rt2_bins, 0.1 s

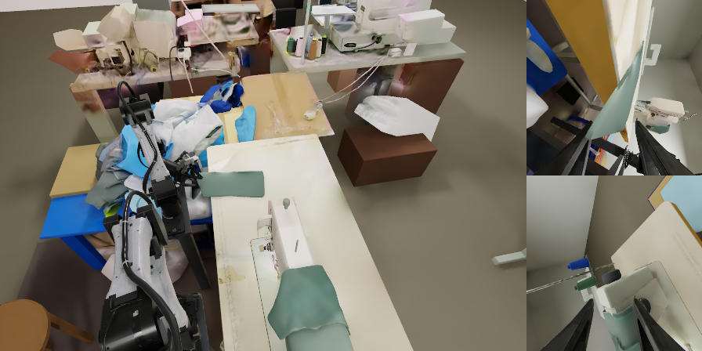R 103 -453 297, 54 -61 -58, -38 44 -81, 48. L 110 349 3, 80 -48 -37, 32 -19 93, 53. Camera 146 -442 875, 20 64 -75, 96 -29 0

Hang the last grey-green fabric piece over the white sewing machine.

0 128 128 128 128 128 128 117 133 125 127 128 128 128 111
